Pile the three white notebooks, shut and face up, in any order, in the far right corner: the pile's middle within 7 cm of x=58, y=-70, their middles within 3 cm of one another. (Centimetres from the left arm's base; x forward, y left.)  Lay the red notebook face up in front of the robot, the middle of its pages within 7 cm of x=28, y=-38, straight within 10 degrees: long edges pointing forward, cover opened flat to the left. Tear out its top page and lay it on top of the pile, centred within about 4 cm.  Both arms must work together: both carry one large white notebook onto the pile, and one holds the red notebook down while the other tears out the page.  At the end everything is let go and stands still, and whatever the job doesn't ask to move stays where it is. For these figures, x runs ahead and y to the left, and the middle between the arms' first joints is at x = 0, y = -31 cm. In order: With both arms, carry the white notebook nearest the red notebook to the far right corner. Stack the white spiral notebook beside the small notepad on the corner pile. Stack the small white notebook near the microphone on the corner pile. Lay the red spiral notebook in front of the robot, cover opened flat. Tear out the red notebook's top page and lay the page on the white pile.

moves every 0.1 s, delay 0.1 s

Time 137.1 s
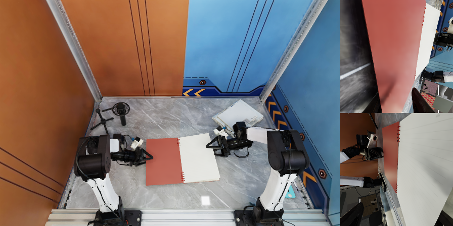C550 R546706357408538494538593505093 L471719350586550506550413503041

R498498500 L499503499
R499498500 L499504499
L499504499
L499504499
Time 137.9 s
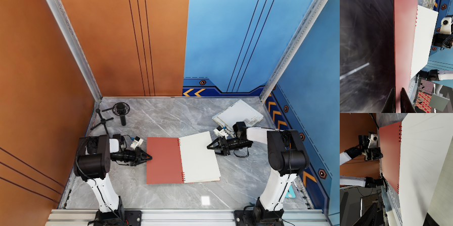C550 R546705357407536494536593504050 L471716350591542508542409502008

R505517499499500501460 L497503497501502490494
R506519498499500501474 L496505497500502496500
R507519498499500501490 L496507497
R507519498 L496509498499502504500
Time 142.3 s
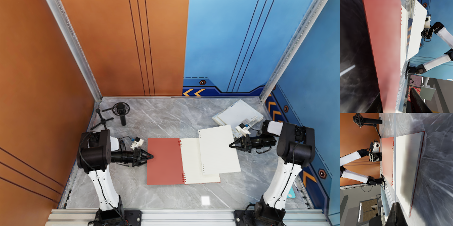C550 R575703362406533504533594506001 L473714349596527505527404500036

R530480520494524508500 L494495501500499497500
R534489524496526507500 L486493500499499497500
R525497518497519505500 L487493500499499497500
R526500521498519505500 L480489497499499497500
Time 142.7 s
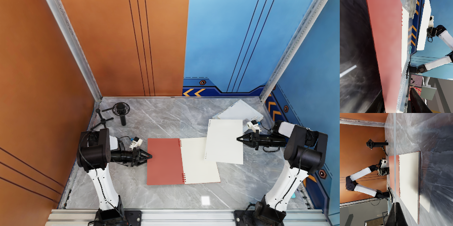C550 R584696368407528525528596497001 L470715350596527506527404499036

R530501526498521505500 L476484494499499497500
R525501521499517504500 L479485495498499497500
R530499526500519503500 L484478494498496497500
R533499531501520502500 L491472493497493497500
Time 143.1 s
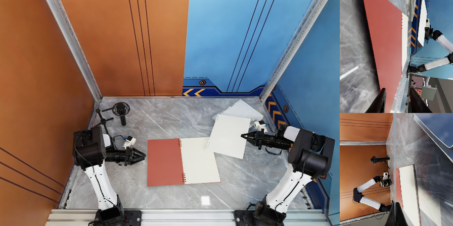C550 R591697374413526541524597490001 L462713351596527508527404498036

R528500526501517502500 L494473495497493497500
R530499533501517501500 L492469497498491497500
R531498539501517500500 L491469499498490497500
R529499538501517499500 L492470498496489497500
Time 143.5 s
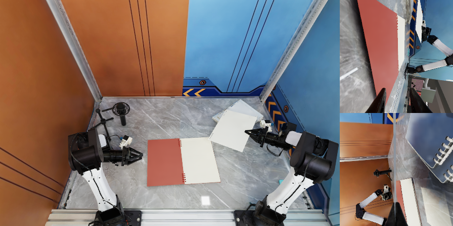C550 R597697380419525553520597485001 L460708350596527512527404498036

R530501542499517496500 L496476499496491496500
R531504545498518495500 L500482499496494496500
R533507549497518495500 L502488499496496495500
R527509540498515495500 L502489499497496495500
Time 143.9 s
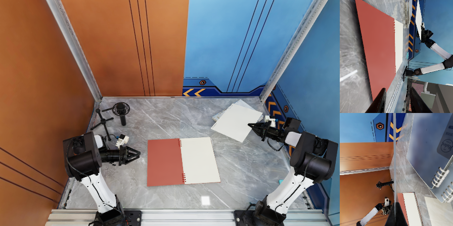C550 R605695391428525564518597482001 L457703349595528517528404500036

R525510540497514495500 L502489499497496495500
R525510540497515495500 L502490500497496495500
R526510543498515494500 L502490500497496495500
R525511538498514495500 L502490500498496495500
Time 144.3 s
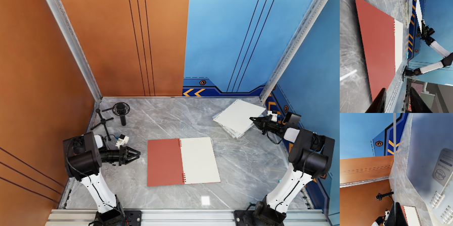C550 R610695401434528570517596477001 L457703349595528517528404500036

R520511527498511496500 L502490500498496495500
R514516520499509496500 L502490500497496495500
R510520516500507496500 L502490500497496495500
R507523515501505497500 L502490500498496495500
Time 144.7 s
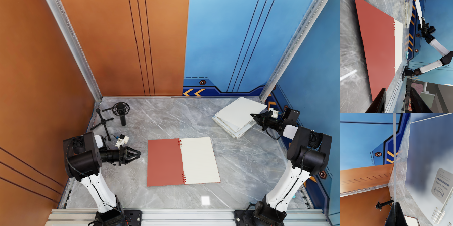C550 R613696408441532574517595473001 L457703349595528517528404500036

R506523514501505497500 L502490500498496495500
R507519513501505496500 L502490500498496495500
R508513511502504496500 L502490500498496495500
R508513509502504496500 L502490500498496495500
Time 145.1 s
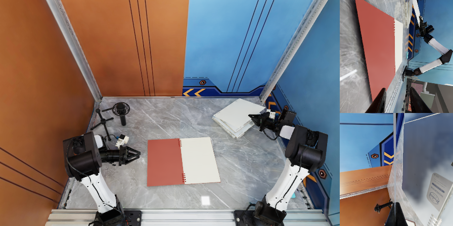C550 R612700410441532574517595472001 L458703349595528517528404500036

R509516509502504496500 L501490500498496496500
R509518508502504496500 L500491501499497497500
R509518508502504497500 L500493502
R508515507502504497500 L500496501
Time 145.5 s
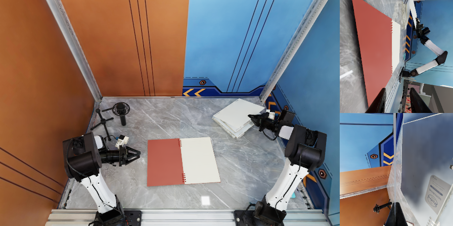C550 R613702411441532574517595473001 L458702349595525519525403503036

R508513506501504497500 L500497501
R507511506501504497500 L500497501
R507512505501504497500 L500497501
R507512505501504497500 L500497501
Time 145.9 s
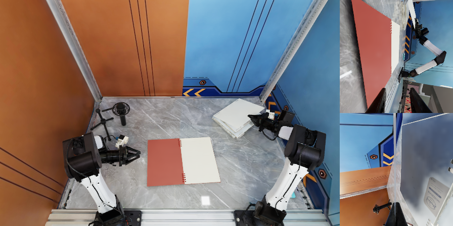C550 R613703411442532575517595473001 L458701349595524519524403503036

R507512505501504497500 L500497501
R507512505500504497500 L500497501
R507513504500504497500 L500497500
R507513504500504497500 L500498500
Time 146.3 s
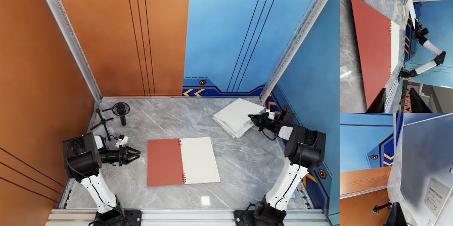C550 R613702411442531575517595474001 L458701349595524519524403503036

R507513504500504497500
R507513504500504497500
R507513504500504497500
R506512504500503498500
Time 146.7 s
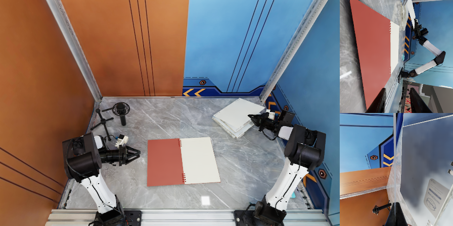C550 R613702411442532575518595474001 L458701349595524520524403503036

R504509502
R502505501
R502501500
hold
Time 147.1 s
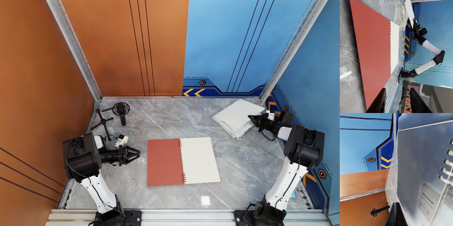C550 R614705412444533576519594473001 L458701349595524520524403503036

hold
hold
R501502500498501498540
R500502501495501496540
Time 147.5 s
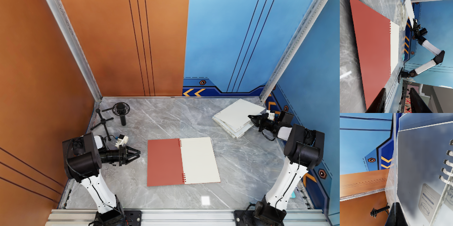C550 R614705412445533577519595473007 L458701349595524520524403503036

R500502501493501495540
R498499502492500493540
R499495503493500492540
R499493502493500492529
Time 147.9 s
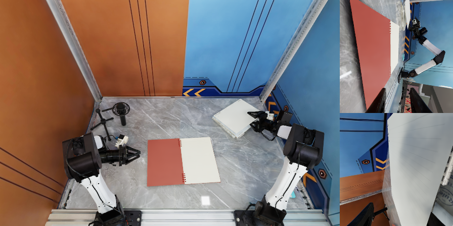C550 R614708412447539575520592467065 L458701349595524520524403503036

R500493501492500492513
R500496499490501492506
R500498498489501491500
R501498497489501491500
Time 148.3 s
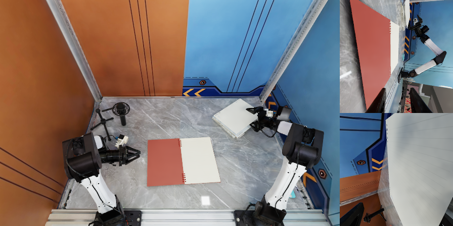C550 R613707414448547572526588461093 L458701349595524520524403503036

R505498490492501493500
R510498483494501495500
R515497476496501497500
R518497470496500498500
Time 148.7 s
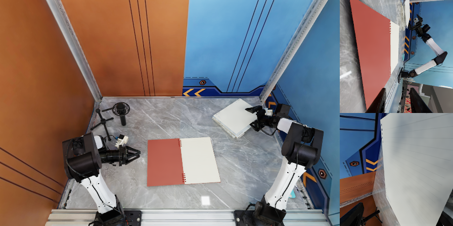C550 R614708414451554569531584456093 L458701349595524520524403503036

R522486466
R522472466
R503458461
R482446459502497499500
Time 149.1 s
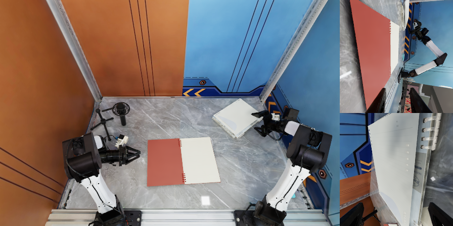C550 R621709406454557568531582451093 L458701349595524520524403503036

R478453469503496500500
R482466484503496500500
R490484494502497501500
R492496494499497502500
